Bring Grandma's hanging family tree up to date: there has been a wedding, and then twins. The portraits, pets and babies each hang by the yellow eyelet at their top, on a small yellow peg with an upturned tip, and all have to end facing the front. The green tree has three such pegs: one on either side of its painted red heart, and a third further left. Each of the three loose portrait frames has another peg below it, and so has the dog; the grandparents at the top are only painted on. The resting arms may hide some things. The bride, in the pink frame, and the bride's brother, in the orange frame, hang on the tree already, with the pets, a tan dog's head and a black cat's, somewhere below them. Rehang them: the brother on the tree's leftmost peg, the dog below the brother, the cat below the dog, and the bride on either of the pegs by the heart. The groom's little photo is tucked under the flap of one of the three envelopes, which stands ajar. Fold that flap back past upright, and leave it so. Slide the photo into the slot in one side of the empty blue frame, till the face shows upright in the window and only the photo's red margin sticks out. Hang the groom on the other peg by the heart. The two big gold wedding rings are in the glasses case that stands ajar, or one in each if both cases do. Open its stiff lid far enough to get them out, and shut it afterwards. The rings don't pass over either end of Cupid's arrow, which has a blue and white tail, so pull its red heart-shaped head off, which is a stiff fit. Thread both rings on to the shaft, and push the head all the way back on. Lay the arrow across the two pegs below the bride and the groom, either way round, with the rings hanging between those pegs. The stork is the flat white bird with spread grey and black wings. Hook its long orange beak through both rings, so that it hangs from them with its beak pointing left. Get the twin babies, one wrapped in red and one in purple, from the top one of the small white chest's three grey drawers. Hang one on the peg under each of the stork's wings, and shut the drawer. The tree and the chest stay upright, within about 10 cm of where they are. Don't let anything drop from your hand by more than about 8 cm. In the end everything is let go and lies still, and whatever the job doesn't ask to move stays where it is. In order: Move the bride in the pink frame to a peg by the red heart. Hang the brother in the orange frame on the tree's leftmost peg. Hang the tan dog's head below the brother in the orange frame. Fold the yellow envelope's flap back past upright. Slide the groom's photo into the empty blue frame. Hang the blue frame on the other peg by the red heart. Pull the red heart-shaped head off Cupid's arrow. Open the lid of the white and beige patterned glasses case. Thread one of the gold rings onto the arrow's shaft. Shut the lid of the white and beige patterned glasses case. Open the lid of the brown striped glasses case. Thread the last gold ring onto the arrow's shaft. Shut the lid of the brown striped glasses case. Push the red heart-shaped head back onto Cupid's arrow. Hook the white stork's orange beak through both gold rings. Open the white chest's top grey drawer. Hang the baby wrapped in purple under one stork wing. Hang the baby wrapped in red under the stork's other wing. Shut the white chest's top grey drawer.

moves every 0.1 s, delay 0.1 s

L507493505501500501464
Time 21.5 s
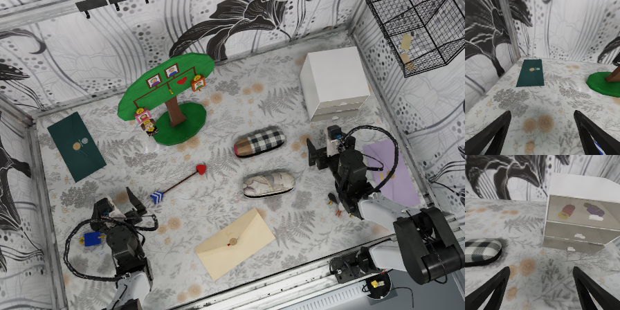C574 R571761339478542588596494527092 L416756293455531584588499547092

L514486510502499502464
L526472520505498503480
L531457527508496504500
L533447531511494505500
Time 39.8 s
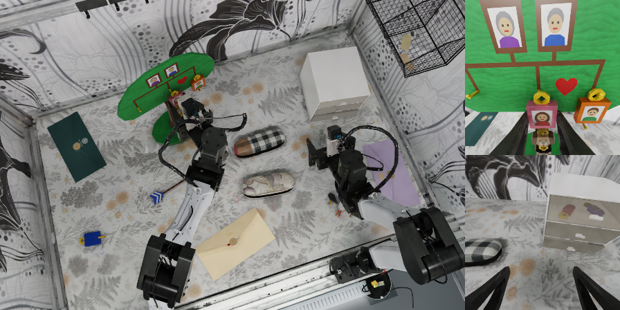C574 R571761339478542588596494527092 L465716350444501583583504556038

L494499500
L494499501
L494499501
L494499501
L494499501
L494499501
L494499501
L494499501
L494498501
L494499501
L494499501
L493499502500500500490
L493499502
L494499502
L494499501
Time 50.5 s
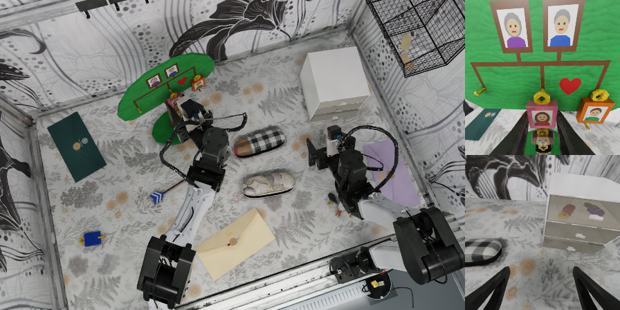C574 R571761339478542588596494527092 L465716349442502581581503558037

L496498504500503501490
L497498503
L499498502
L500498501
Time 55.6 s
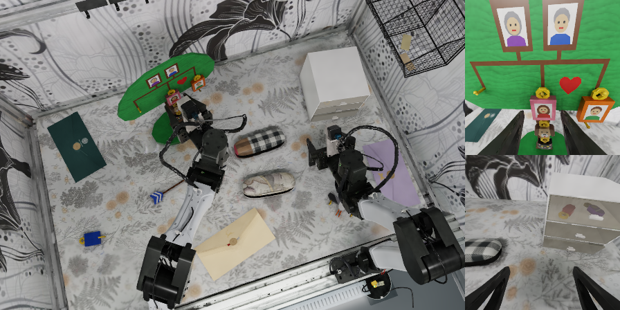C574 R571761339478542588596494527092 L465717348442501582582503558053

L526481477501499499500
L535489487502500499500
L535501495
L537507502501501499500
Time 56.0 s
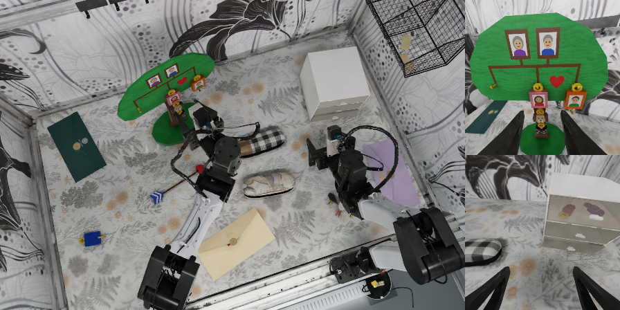C574 R571761339478542588596494527092 L474713342443500582582503557053

L536511506501501499500
L532511506
L522508511501501500500
L512503515
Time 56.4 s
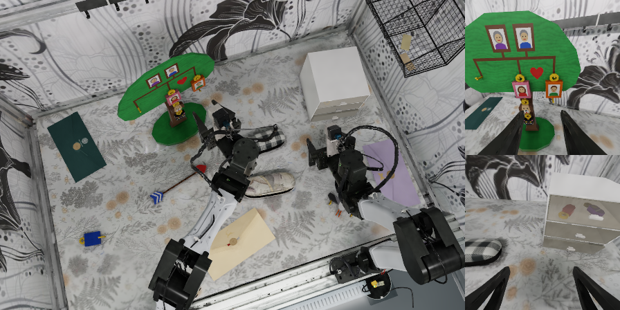C574 R571761339478542588596494527092 L484716344446500584584503554053

L507500518
L504500517
L500501514
L497503512
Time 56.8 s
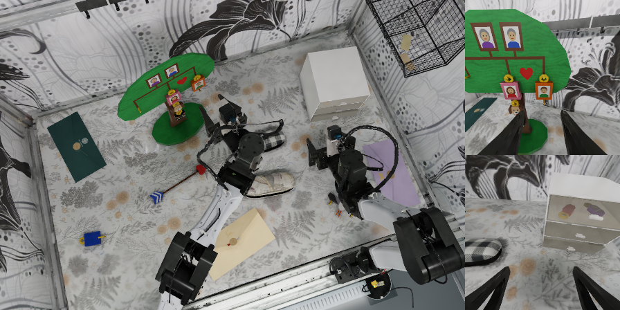C574 R571761339478542588596494527092 L487716348446498584584501554053

L496504511
L496504512
L497505512497501501500
L498505511497501501500
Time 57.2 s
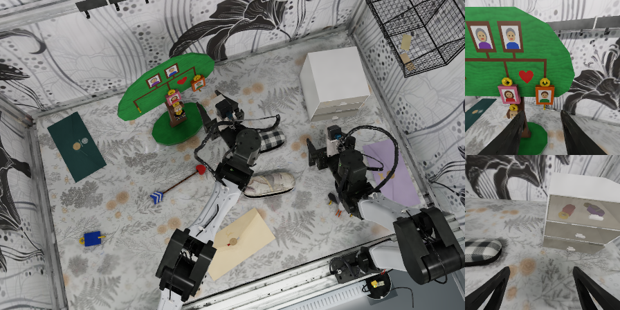C574 R571761339478542588596494527092 L485716350445498584584500555053

L500505509497501501500
L502506506497501501500
L503506505497501501500
L503506504497501501500
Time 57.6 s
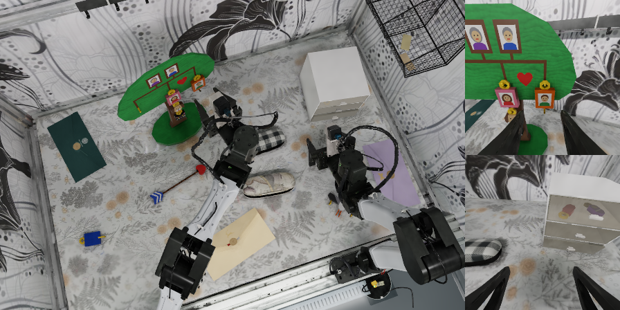C574 R571761339478542588596494527092 L484716352445498584584500555053

L502506504
L502506504
L502506504
L502506503
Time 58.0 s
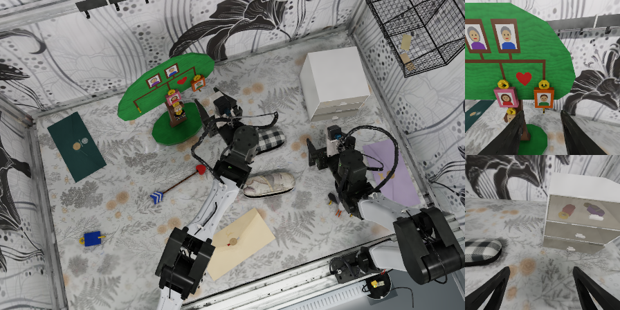C574 R571761339478542588596494527092 L485716352446498584584500554053

L502506503
L502506503
L502506503
L502506503
L501505503
L501503503
L500501501
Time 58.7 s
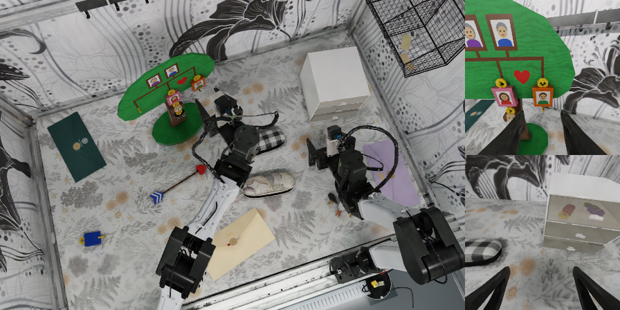C574 R571761339478542588596494527092 L485717353446499584584502554053

L500500501
hold
hold
L496499507
L492499512
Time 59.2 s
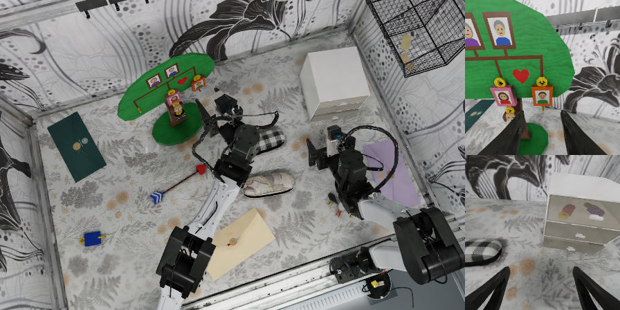C574 R571761339478542588596494527092 L485717353446500584584503554053

L492499511
L491501511
L494501510
L496500510
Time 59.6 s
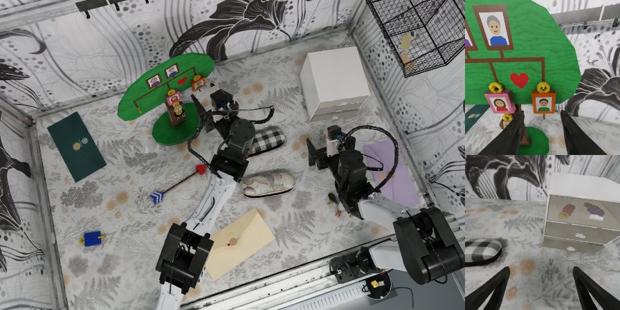C574 R571761339478542588596494527092 L482717356446500584584502554053

L496500509
L496500508
L496501508
L496501508
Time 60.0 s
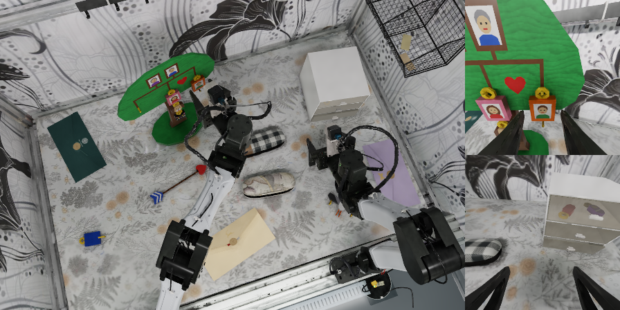C574 R571761339478542588596494527092 L481717359446500584584502554053

L496501507
L497500505
L498500503
hold
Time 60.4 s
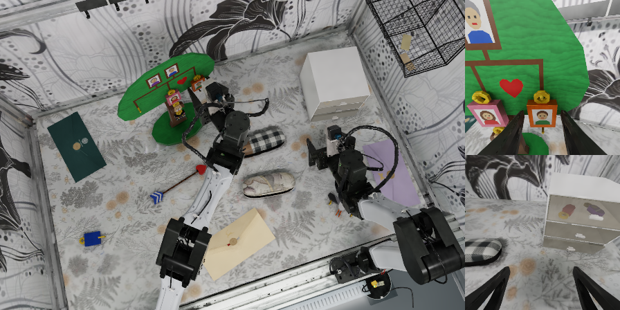C574 R571761339478542588596494527092 L479717361446500584584502554053

hold
hold
L500500500500500499460
L500500500500500499460
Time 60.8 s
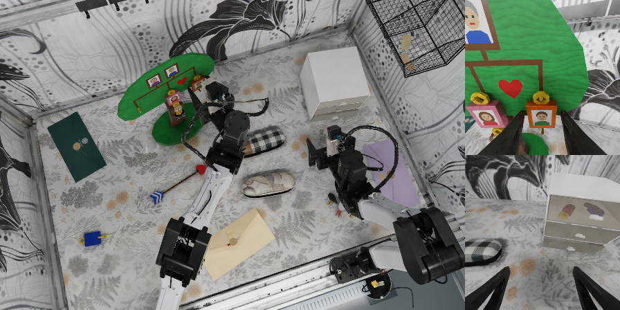C574 R571761339478542588596494527092 L480717361446500584584502554045

L500499500501500499463
L500499500501500499463
L500499500501500499463
L500497500
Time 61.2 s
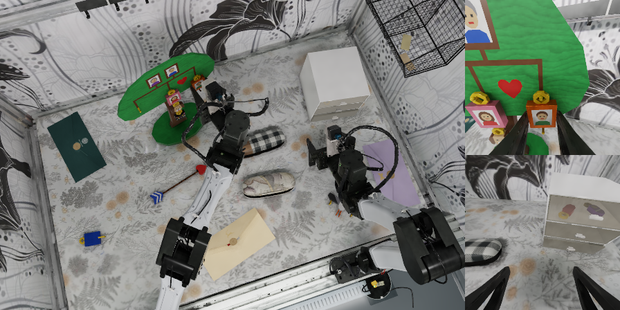C574 R571761339478542588596494527092 L480717361446500584584503554038

L500494500
L500493500502500500490
L500493499503500500490
L500493498504500501490
L500493498505501502490
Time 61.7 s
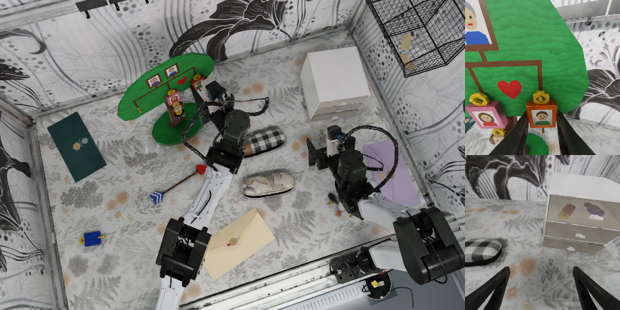C574 R571761339478542588596494527092 L480717362446500584584503554038

L501494497506501502490
L501498497506502503490
L502498496506502503490
L502498496506502504490
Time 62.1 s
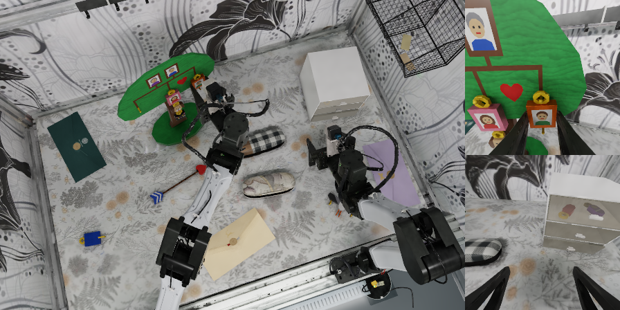C574 R571761339478542588596494527092 L480716361447496585585502553038

L502498495506503504490
L503497494507503504490
L503497493507504505490
L504494493508504505490
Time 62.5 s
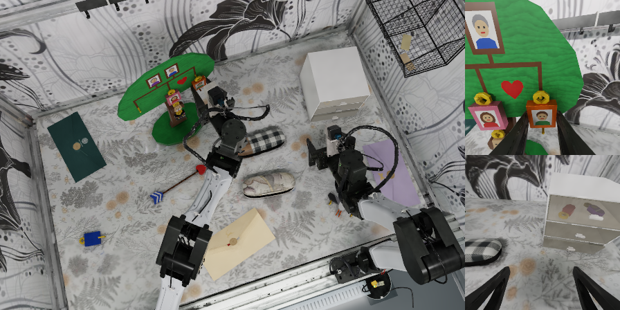C574 R571761339478542588596494527092 L480716361449491586586503551038

L506492489506503504490
L509488486505502502490
L512485481504501501490
L514479477504501500490
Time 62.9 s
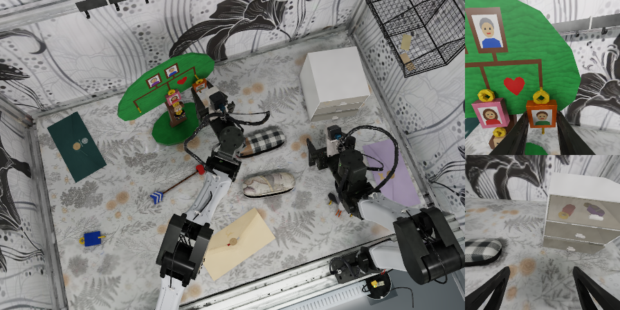C574 R571761339478542588596494527092 L480718359451487586587505549038

L502477468504500499490
L487475461504499497490
L476473461505498495490
L469472462506497494490
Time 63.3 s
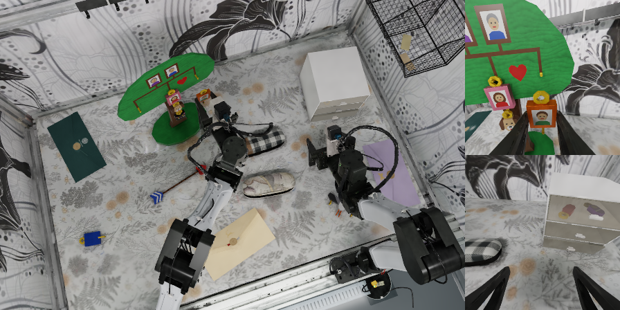C574 R571761339478542588596494527092 L483721354454490588587510547038

L465477463506496493490
L462484461504495493490
L471484468504496493490
L472483468504497493490
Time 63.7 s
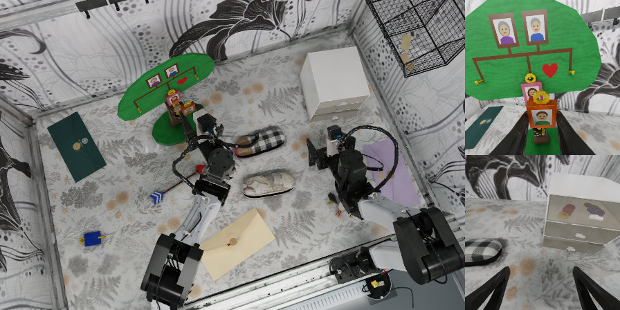C574 R571761339478542588596494527092 L472720343450493586586509551038

L470485467503496493490
L464489463501496493490
L471489470501496494490
L473489470501496494490
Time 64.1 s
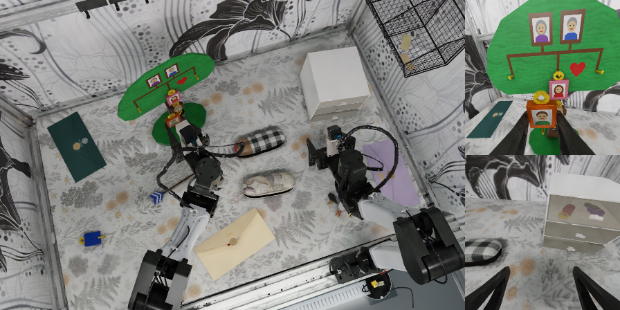C574 R571761339478542588596494527092 L464719336446496584584507554038

L477491470500497495490
L481495473500498496490
L482493484501498496490
L485492495502499497490
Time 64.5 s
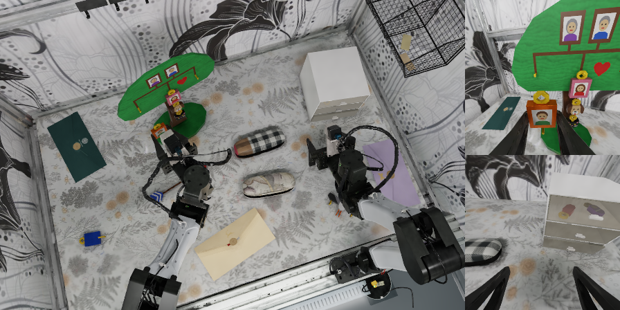C574 R571761339478542588596494527092 L455718328442500582582505558038

L486493502502500497490
L488491506503501498490
L492489508504501498490
L497490507504501498490
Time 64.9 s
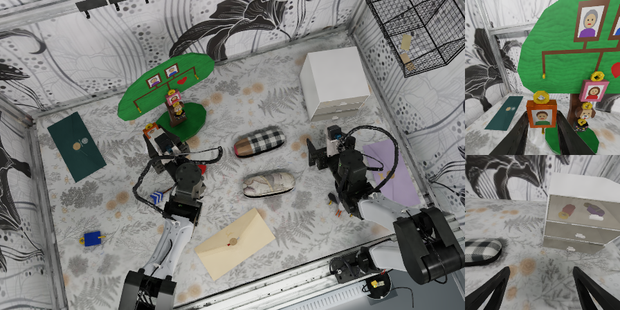C574 R571761339478542588596494527092 L450718329441501581581504559038

L498493506503501498490
L497494505
L496493506503501498490
L495492507503500499490
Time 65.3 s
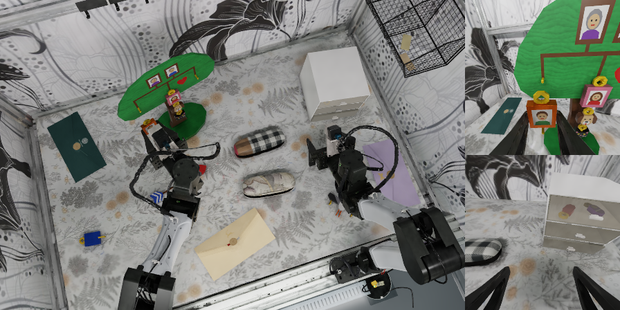C574 R571761339478542588596494527092 L449718331442502581581504558038

L496493506503500499490
L498493503503500499490
L499493500
L500492499503500499490
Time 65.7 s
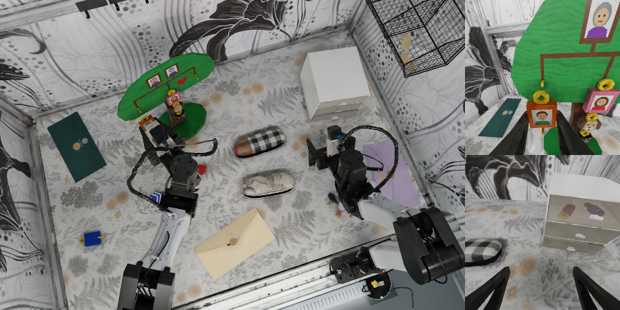C574 R571761339478542588596494527092 L447718333442502581581504558038

L500492499503500499490
L500492499503500499490
L500492499503500499490
L500492499
L500493499
L500494499
L500494499
L500494499
L500494499
L500494499
L500495498
L500495499
L500495499
L500495499
L500495499
L500495499
L500495499
L500495499
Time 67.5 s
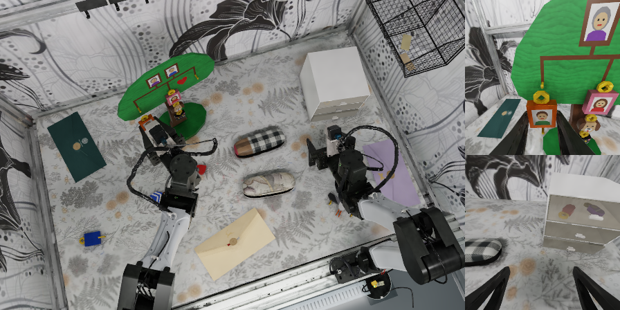C574 R571761339478542588596494527092 L448717334442501581581503558038

L500496499
L500497499
L500497499
L500497499
L500497499
L500497499
L500498499
L500498499
L500498499
L500498499
L498497501
L497497504
L496497506
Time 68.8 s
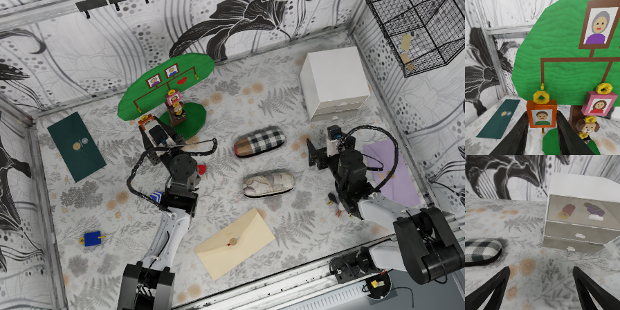C574 R571761339478542588596494527092 L447717334442500581581502558038

L495499508
L497504506
L499508505497501500490
L501511504496501501490
